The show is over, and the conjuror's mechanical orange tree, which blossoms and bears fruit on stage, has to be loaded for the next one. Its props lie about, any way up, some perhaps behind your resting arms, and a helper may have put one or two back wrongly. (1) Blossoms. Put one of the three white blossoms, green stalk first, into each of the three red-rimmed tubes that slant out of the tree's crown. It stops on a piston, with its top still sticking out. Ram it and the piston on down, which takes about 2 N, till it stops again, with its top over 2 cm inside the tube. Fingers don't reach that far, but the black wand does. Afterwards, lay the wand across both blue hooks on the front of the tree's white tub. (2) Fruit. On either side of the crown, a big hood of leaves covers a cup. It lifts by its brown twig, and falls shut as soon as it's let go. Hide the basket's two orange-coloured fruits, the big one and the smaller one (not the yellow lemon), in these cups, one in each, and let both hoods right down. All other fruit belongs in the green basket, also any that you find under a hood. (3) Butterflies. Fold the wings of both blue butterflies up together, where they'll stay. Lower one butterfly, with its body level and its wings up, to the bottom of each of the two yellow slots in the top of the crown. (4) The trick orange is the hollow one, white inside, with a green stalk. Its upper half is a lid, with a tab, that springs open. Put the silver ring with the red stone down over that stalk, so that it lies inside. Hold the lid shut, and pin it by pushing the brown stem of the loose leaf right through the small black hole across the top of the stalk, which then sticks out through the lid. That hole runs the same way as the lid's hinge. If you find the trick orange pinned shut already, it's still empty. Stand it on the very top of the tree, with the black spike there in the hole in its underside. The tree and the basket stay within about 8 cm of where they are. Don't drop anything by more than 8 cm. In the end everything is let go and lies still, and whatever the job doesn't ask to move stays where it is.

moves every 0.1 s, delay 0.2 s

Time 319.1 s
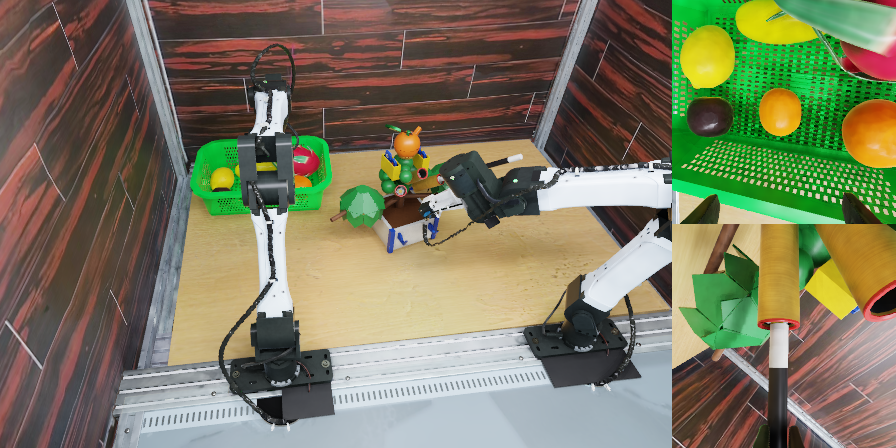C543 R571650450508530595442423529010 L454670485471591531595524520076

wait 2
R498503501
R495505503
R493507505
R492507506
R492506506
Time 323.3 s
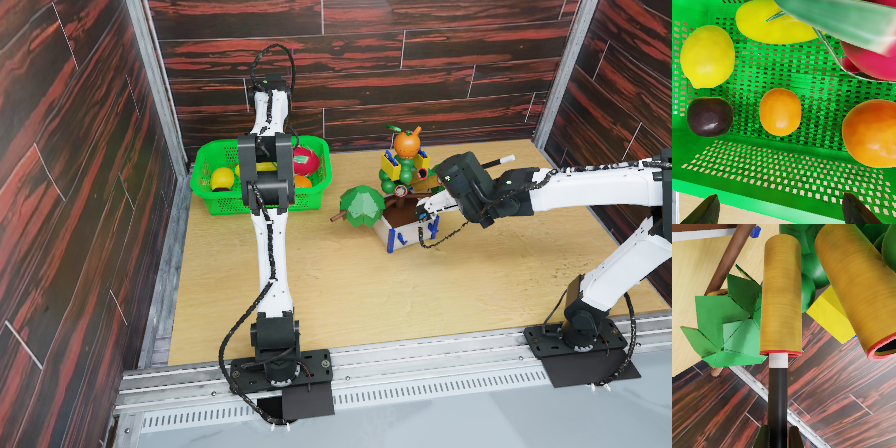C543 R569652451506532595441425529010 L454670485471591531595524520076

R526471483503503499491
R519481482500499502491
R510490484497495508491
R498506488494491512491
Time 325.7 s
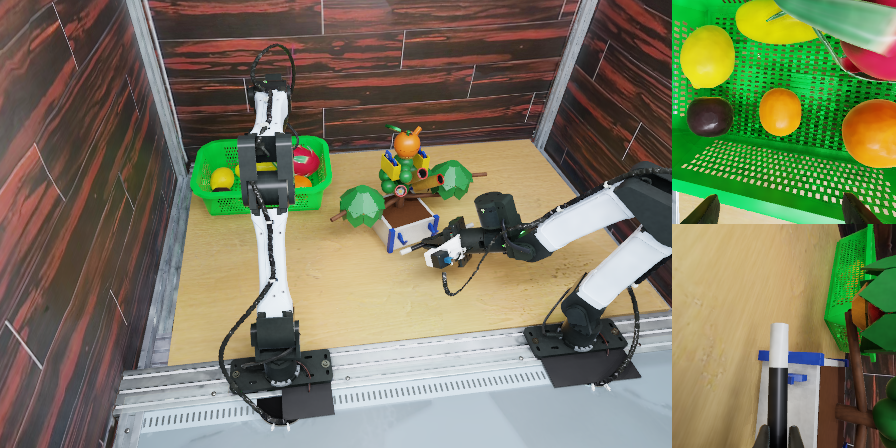C543 R551688433421547539473416547010 L454670485471591531595524520076

R493492518502503505491
R491489520503503505491
R489483522505503506491
R487483523505503506491
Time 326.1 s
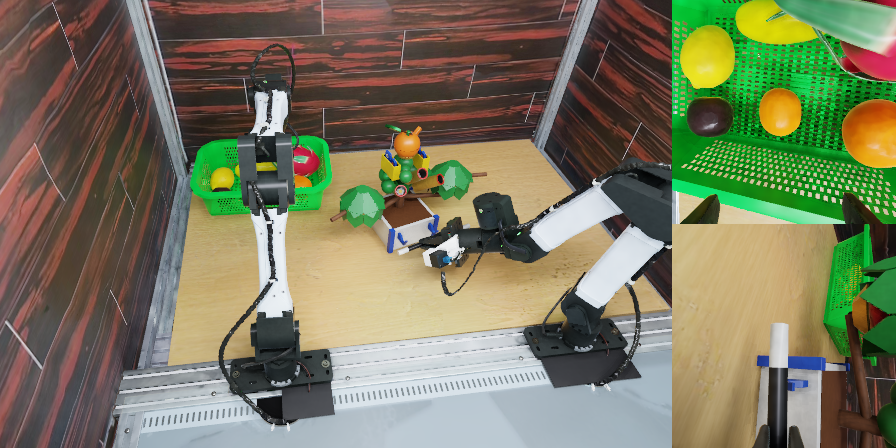C543 R551691435421548538473417549010 L454670485471591531595524520076

R490484519505503506491
R491485518505503505491
R491485518505503505491
R491486520505503505491
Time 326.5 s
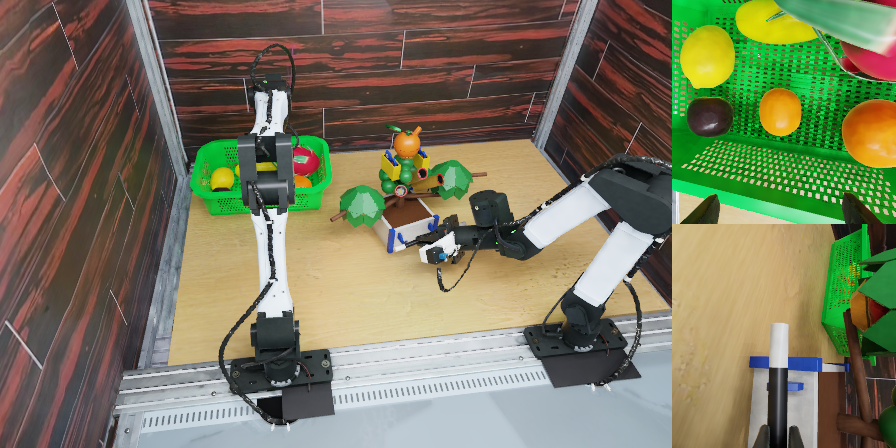C543 R549692437420547538474416548010 L454670485471591531595524520076

R491486521505503505491
R492486519505503505491
R492485518505503504491
R492485518505503504491
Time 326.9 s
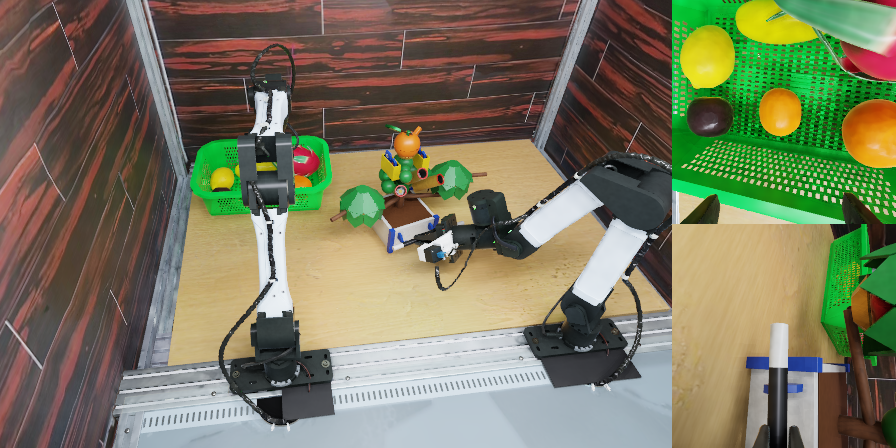C543 R548692439420547538474416549010 L454670485471591531595524520076

R492485518506503504491
R492485518506503504491
R492485518506504504491
R492485518506504504491
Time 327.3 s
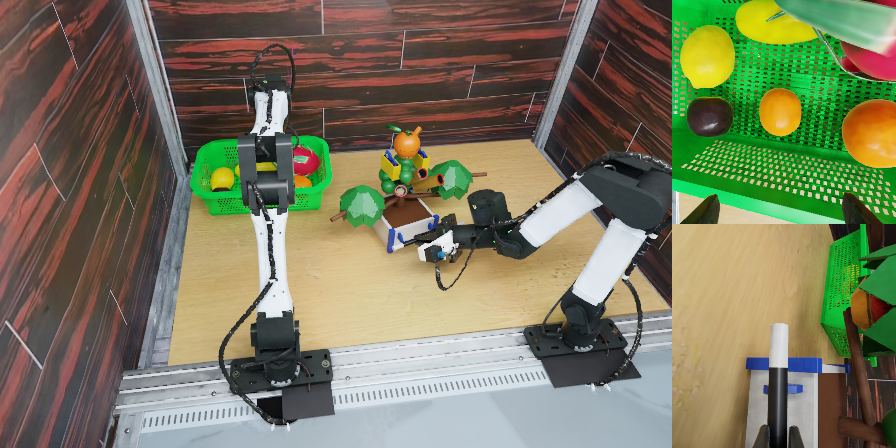C543 R548692439420546537474416549010 L454670485471591531595524520076

R492485518506504504491
R492485518506504504491
R492485518506504503491
R492485518506504503491
R492485518506504503491
R492485518505504504491
R493485518505504503491
R493485518506504503491
R492485518505504503491
R493485518505504504491
R493485518505504504491
R492485518506504504491
R492485518506504503491
R493485518506504503491
R492485518505504503491
R492485518505504504491
R493485518505504503491
R500500500500500500491
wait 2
R501500503
R501499504
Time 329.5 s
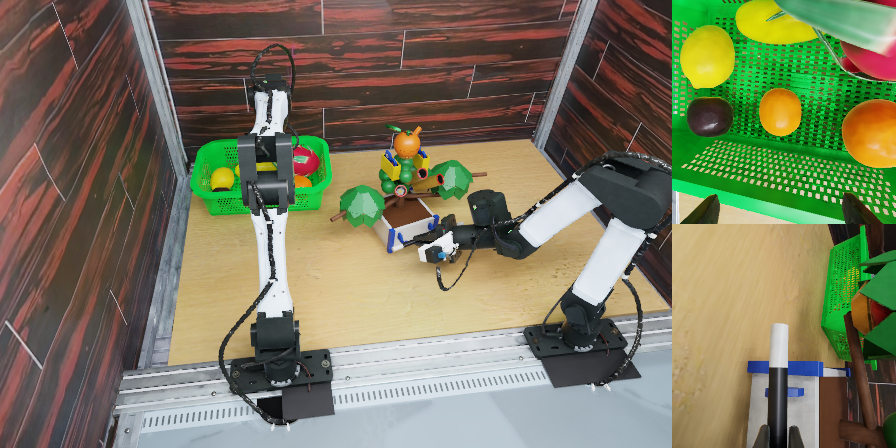C543 R548693438419546535474417549010 L454670485471591531595524520076

R501500503
R500500501500501500491
R500500500
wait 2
R500499502
R500499502
